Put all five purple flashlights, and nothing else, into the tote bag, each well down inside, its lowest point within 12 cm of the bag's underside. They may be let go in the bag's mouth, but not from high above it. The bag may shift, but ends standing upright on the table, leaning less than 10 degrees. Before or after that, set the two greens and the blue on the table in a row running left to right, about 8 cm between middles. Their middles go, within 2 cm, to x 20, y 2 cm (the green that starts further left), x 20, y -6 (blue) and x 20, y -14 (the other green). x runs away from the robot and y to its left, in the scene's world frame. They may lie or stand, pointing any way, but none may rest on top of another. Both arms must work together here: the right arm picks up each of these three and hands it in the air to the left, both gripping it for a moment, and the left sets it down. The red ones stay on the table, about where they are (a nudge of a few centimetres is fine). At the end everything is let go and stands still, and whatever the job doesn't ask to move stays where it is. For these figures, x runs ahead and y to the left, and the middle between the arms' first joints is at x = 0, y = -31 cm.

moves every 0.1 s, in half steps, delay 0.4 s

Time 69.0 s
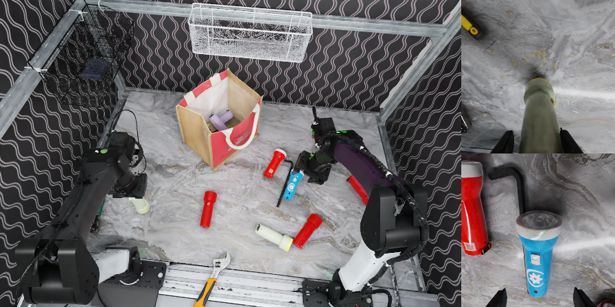C558 R565700353482598505588519457057 L429691333497599511600503497040

L504500498
hold
hold
hold
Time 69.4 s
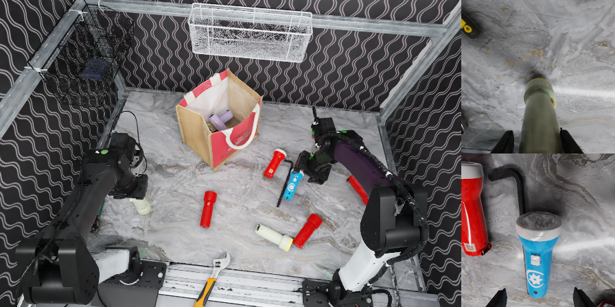C558 R565700353482598505588519457057 L430692332499599510600501496040

hold
R494516499 L500506496
R488534497 L499512494
R486552498 L499510494
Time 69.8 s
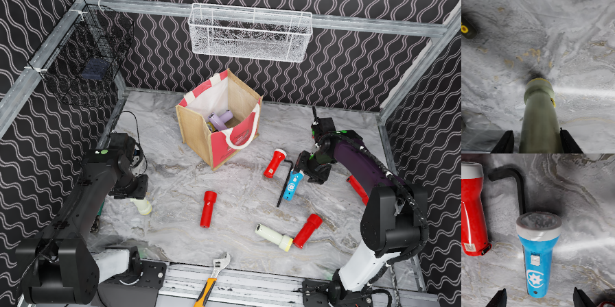C558 R565700353482598505588519457057 L430692332500599510600500496040

R482560504
R479562510 L499498506
R480562514 L499498506
R484550516 L499498506504500502514
R486540514 L501498506504500502514
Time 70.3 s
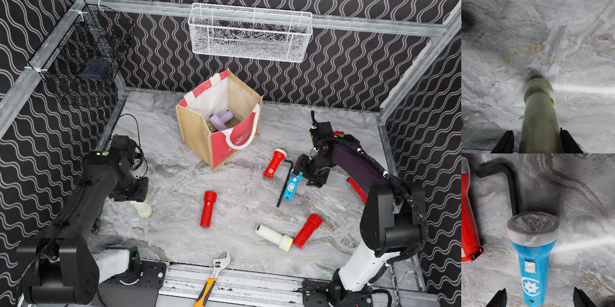C558 R565704352482598504588518456057 L430694330500600508600500496040

R489522511 L500498504504500502512
R491512509
R493506505
R492504501
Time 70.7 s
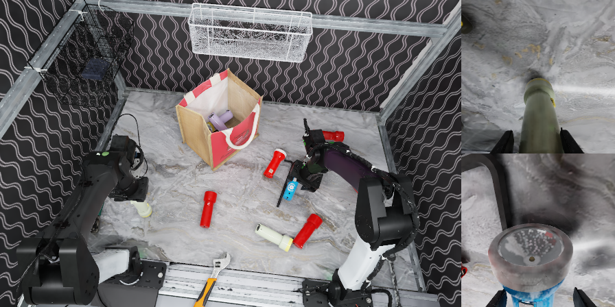C558 R563715352482598504588518456057 L430694331500600509600500496046

R494506499498500500460 L500470498
R494506497498500500460 L500440498498498500500
R496506498498500500473 L500434500
R496506498498498498479 L520436496502510504500
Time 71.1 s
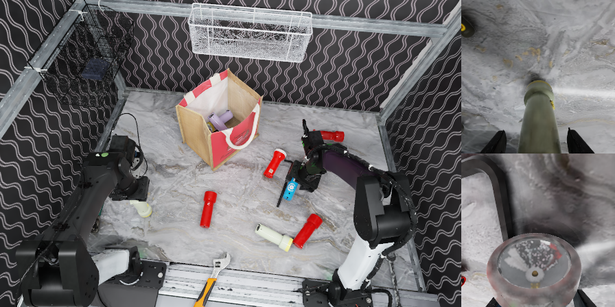C558 R562716353481598505588519456057 L430694331500599511600500496052

R498506496498498498479 L538452483503524510500
R498504498498498498479 L554462478506536513500
R498504498 L552466482512538517500
R496474498 L549474486514536518500
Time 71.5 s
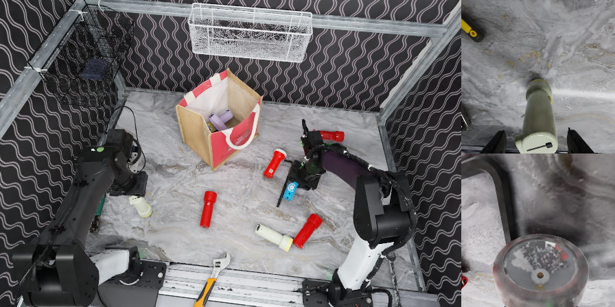C558 R562716353481598506587519456033 L430688333500599512600500496052

R496444498500500500490 L547478490516536518500
R496442498 L528484497512522513500
R477432493499504508490 L528486499516520512500
R456424485498506516490 L534488498520524512500
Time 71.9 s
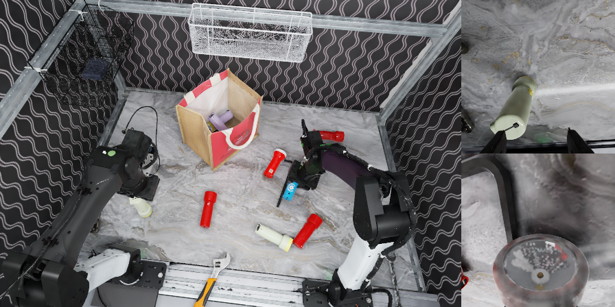C558 R561716353481598506588519456033 L440682330499599517596506474052

R458428485500506516490 L532488500517522510500
R446426484499508522490 L538494500519524508500
R439428481497510527490 L542496501521524508500
R427430478496510531490 L560502495527534507505
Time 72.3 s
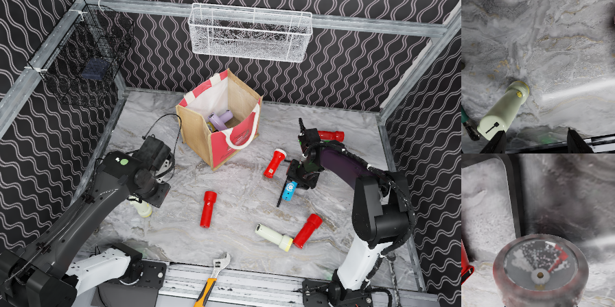C558 R559714352481598501588517456033 L448681327497597523589513457052

R420428473494508533490 L568506494531536504505
R418426473492508533490 L566518494534532502500
R418424473490508533490 L566526496536530500500
R416424474488508534490 L570518496538528496500
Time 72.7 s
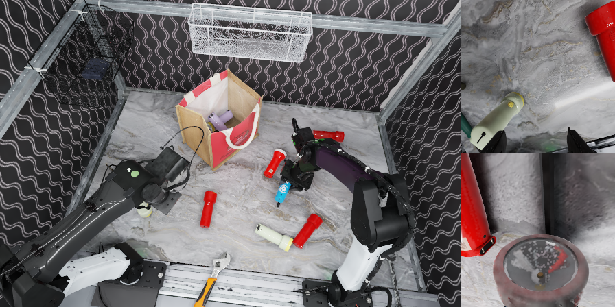C558 R551710348474597496586521453033 L456680325498595531579520442054

R416424474486508534490 L578504497537526490500
R418426471484508534490 L582478496539524485500
R418428469482508532490 L582462496538520483500
R424432471481506530490 L580448495536516482500
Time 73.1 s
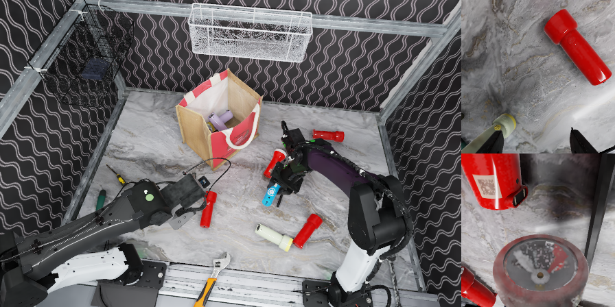C558 R539707343463592490582527449033 L466685319505591542561530427057

R428436472479506529490 L578440493534512480500
R441444479483504524490 L570436498532506480500
R445450480480504522490 L572424498531504476500
R447454478480504520490 L570422498529500474500
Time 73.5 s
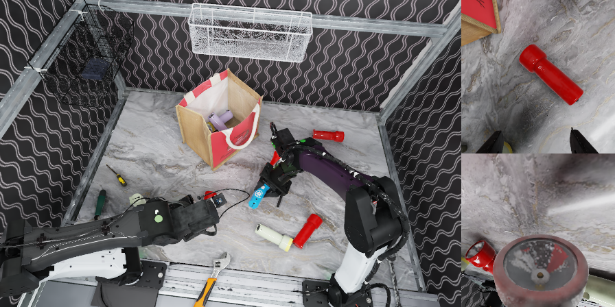C558 R527702338452586482577532445033 L478685315518583553548539422057

R449454480480504520490 L566424496527500475500
R449452480480502520490 L545442505520496480500
R452452482482502518490 L525458511514494484500
R460454487486502518490 L514470513509492489500
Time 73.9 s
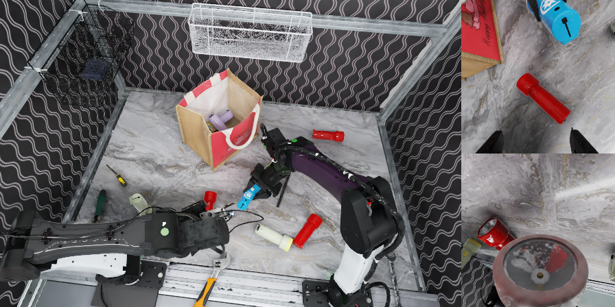C558 R519698335445581477574534442033 L487680311527576560543546422057

R466456486486502516490 L513474511507494491500
R473458489488502516490 L513476509507494491500
R475458491489502513490 L513476509507494491500
R477460493491502513490 L511480507505494491500
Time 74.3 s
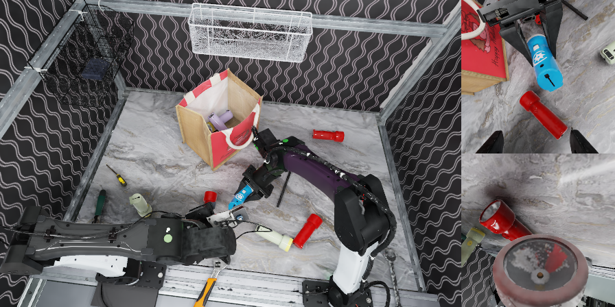C558 R510696331441575469572532439033 L494674309534568565544549425057

R477460493491500513490 L507488505503496494500
R479460492491500513490 L504494502
R479462492491500513490
R483462492491502511490
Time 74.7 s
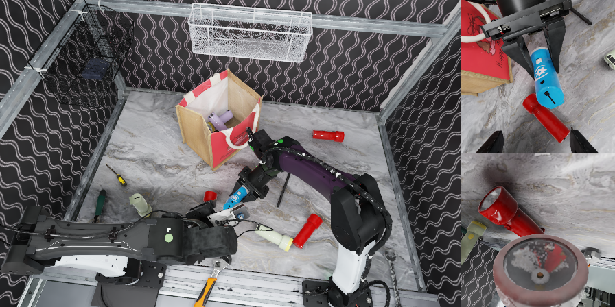C558 R507695329439572466572531437033 L494672310534566567546550427057

R487464495493502511490
R490464499495502511490
R492466501497500510490
R494466501497500510490
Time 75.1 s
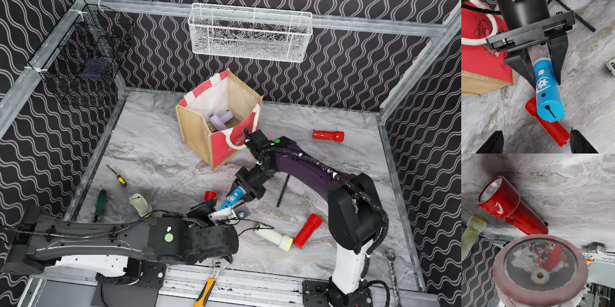C558 R504694328438569463571530437033 L495671311534564568549550429057

R494466501497500510490
R496470500499500508490
R500478500
R502486500
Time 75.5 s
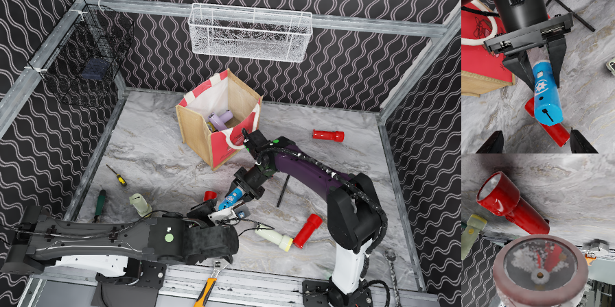C558 R503693328437568462571530436033 L495671311534564568549550428057

R502490502
R502490502
R500492502
R500492502
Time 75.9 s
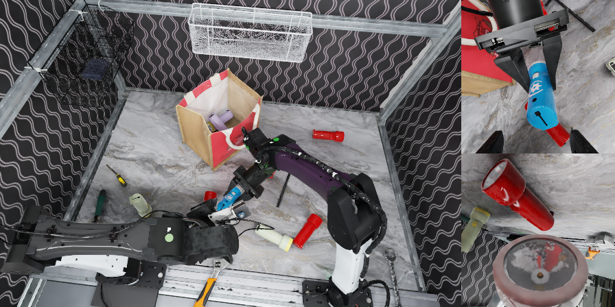C558 R502691327435565461570530435033 L495671311534564568549550428057

R500492502
R500492502
R500494502
hold
hold
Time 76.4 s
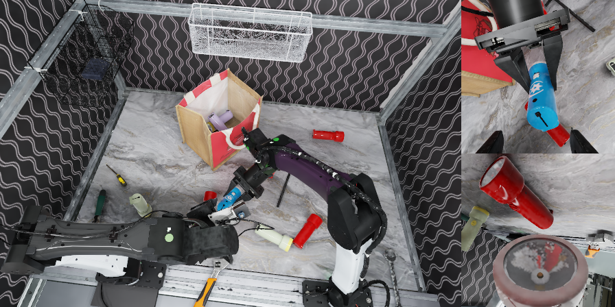C558 R502691327435565460570530435033 L495671311534564568549550428057

hold
hold
hold
hold
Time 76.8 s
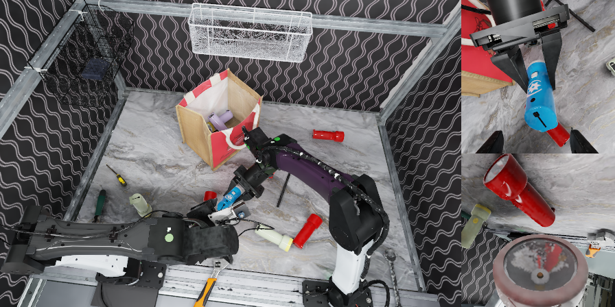C558 R502689327435565461570532436033 L495671311534564568549550428057

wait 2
L503514512
L509526521502502498500
L508528519
L507538523
L509532523
L509530521502502500500
L508532519
L508530515
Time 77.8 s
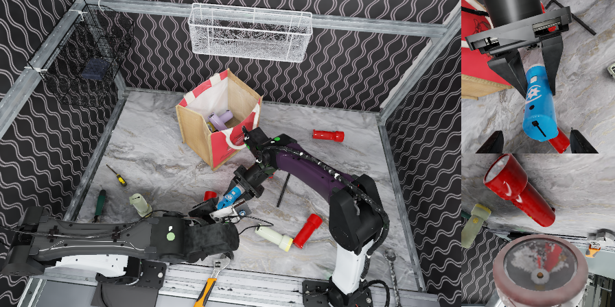C558 R502689327435565461570532436033 L497672313536563569550549429057

L506528517
L502526514
L501526512
L502528514
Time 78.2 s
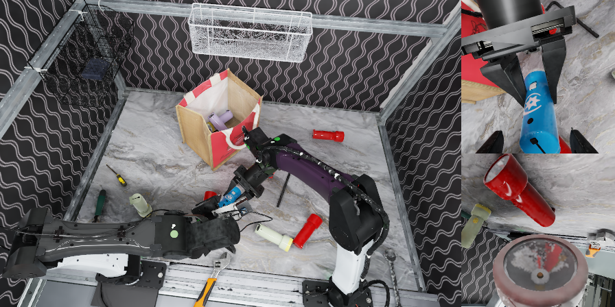C558 R502689327435565461570532436033 L498675315537562569550549429057

L500528514
L497526512498502504460
L497522506498502504460
L495520505498502504473
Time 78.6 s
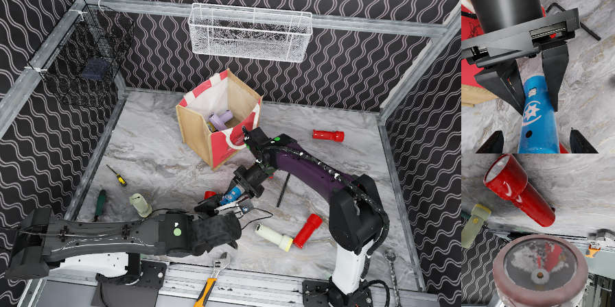C558 R502689327435565461570532436033 L499676317537562569550549429057

L495520505498502504480
L495520505498502504480
L495520505498502504480
L492518503
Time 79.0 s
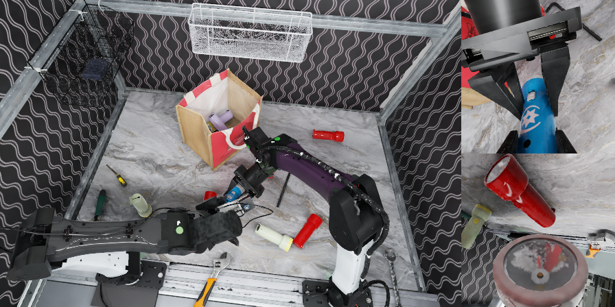C558 R502689327435565461570532436033 L500678318538562569550549429033

L492516501499500506490
R498498496 L490514499497500506490
R498498496 L490514497497500506490
R498498496 L490514497497500506490
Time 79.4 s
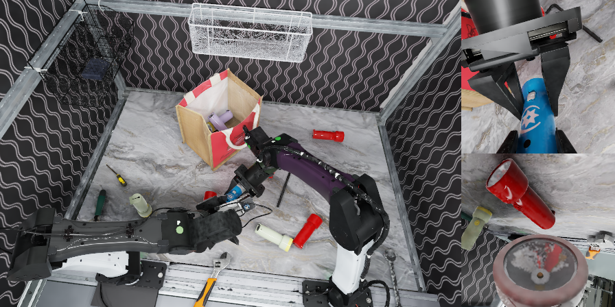C558 R503690328435566462570532436033 L501678319539561569550549429032

R497498494 L490514499499500506490
R497498494 L490512499499498506490
R497498494 L490512499499498506490
R497498494 L490510499499498506490
R497498494 L490510499499498506490
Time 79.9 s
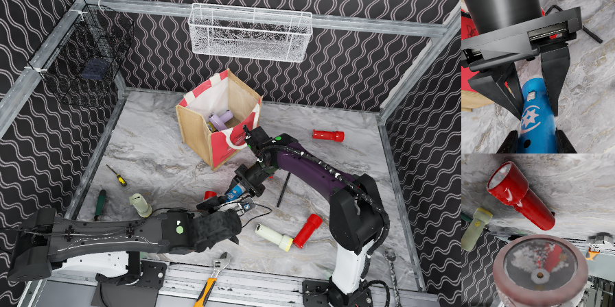C558 R503690328435566463570532436033 L501678319539561569550549429032

R498498496 L492510499499500506490
R498498496 L492510497497500506490
R498498496 L492510497497500506490
R498498496 L492510499499500506490
R498498496 L492510499499500506490
R498498496 L492508499
R498498496 L492508499
R500496496 L492508499
R500496496 L494506499
R500496496 L494506499
R500496496 L494506499
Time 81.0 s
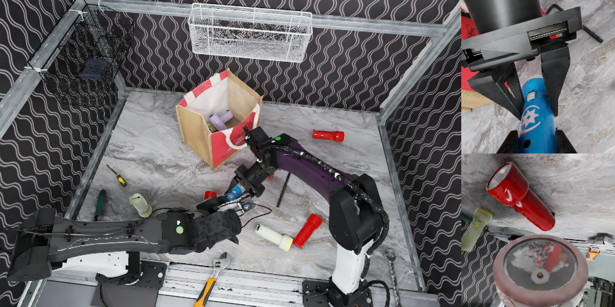C558 R503690328435566463570532436033 L501678319539561569550549429032

R500496496 L494506499
R500496496 L494506499
R500496496 L494506499
R500496496 L494506499
R500496496 L494506499
R500496496 L494506499
R500496498498500500525 L494506499
R502496498498500500525 L494506499
R502498500500502500519 L498504500
R508512513507502491500 L531462504506500479490
R529502527511502489500 L550440510510500465490
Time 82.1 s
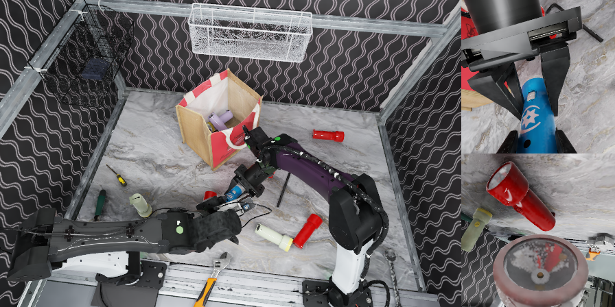C558 R503690328435566462570532436035 L500679319538561569550549429032

R550486534509502487500 L552438510510498465490
R566484531519498488500 L536430496508500467490
R579494521527494487500 L516428482507500471490
R574518497535484486500 L479456492496494484490
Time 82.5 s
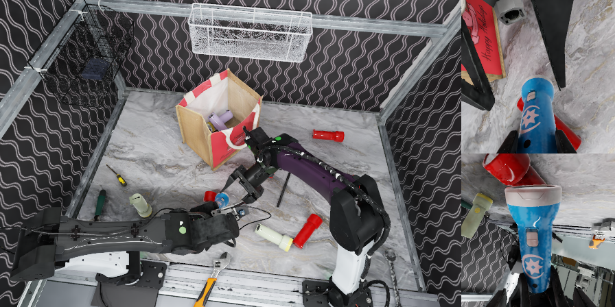C558 R501687326432560458568533435057 L493687318527571565540553426032

R565532484543476485500 L451492510486488500490
R558546481546472483500 L432514522475480509490
R555552486550470482500 L428520522467478514490
R552552494554468484500 L435508510461478513490
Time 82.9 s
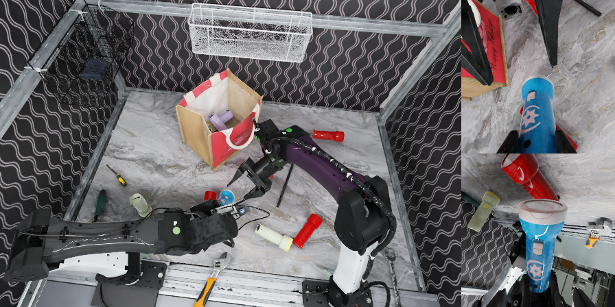C558 R507681329431561462568537437057 L495681317533567566544551426032

R550550498557468485500 L440498503459478509490
R548548500557466485500 L441494499457476507490
R548548498556464483500 L441498497455472507490
R546548499556464481500 L445504496455470507490
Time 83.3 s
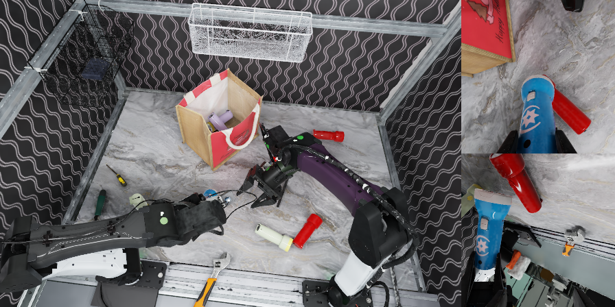C558 R515682323437569465576547456057 L483681320522576561550546426032

R546548499556462481500 L449508498454468505490
R546548501554462482500 L452512500456466501490
R547546503554462482500 L452514504457464497490
R547546503554462480500 L456514505459464495490
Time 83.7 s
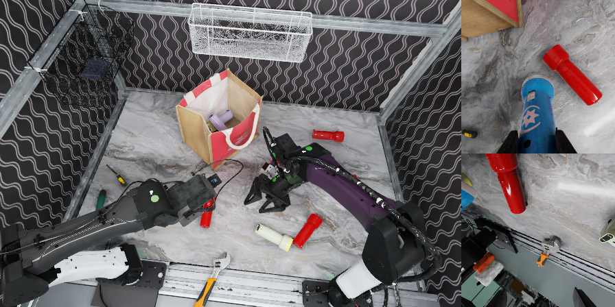C558 R520685319443577472582554480057 L472678323508588548560534427032

R544546501552462480500 L461516509461464491490
R545544503552462480500 L467518510462466488490
R545544505552462478500 L469522512464466486490
R547542505552460478500 L479534510470472485490
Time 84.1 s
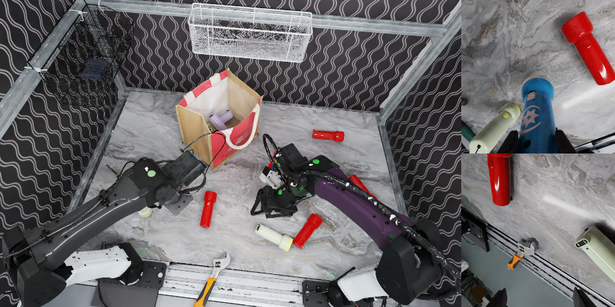C558 R525688314449584479584553508057 L462679325497596529574522436032

R547540505552460476500 L485546512476478485490
R547540505550460476500 L497552506484490486490
R547540505550460476500 L504560504491498489490
R545538507548460476500 L510558503495504491490
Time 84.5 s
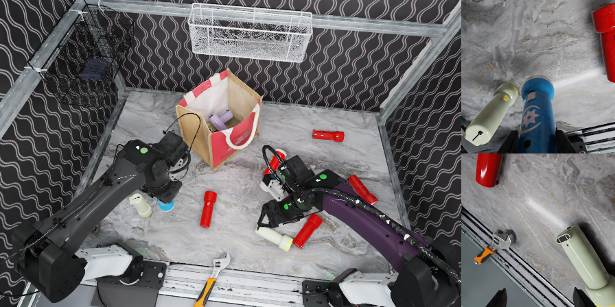C558 R530691310456589487582546535057 L453681328495599511588509453032

R545536507545462475500 L513550509497506492490
R534530516538474477500 L513538511499506492490
R532528516534478478500 L511526511501504494490
R530528519532480480500 L511520507499504494490
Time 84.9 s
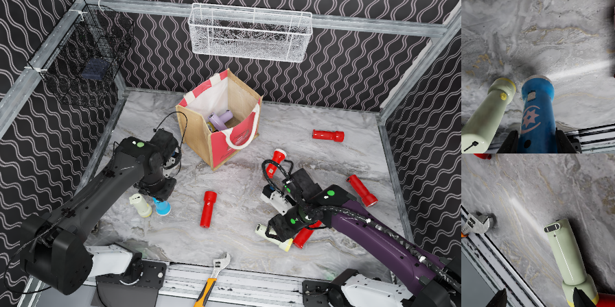C558 R534694305462592496573532560057 L450687329497600502592503461032

R532528516530482480500 L509518505499502494490
R528524519526486483500 L508516503
R526522519524488483500 L508516501
R526522517524488483500 L506514501
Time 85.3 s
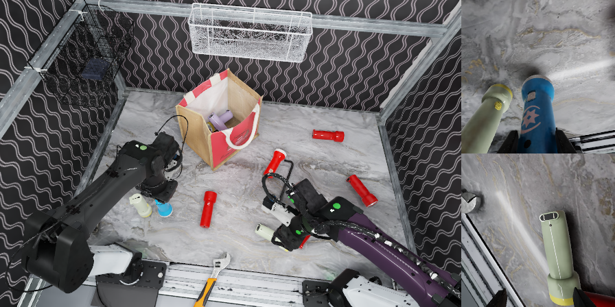C558 R538696302466594504563519575057 L450691329499600502591502459032

R528524515524486481500 L504510502
R526522517524488483500 L502504502
R521518522518494484500
R517516524514500486500
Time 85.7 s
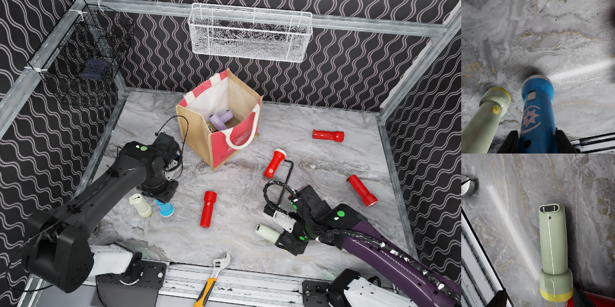C558 R540697301469595508556511582057 L451692330500600502591501459032

R515514524513504486500
R515514524511504489500
R513514525511506489500
R512514521509506491500
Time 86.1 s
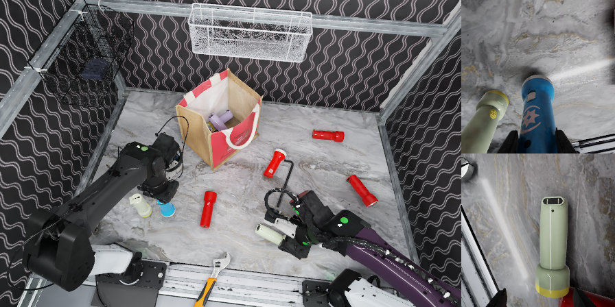C558 R541698299470595511549505587057 L451693330501600502591500459032

R510512515507506491500
R507506509504504496500
R503502506
hold
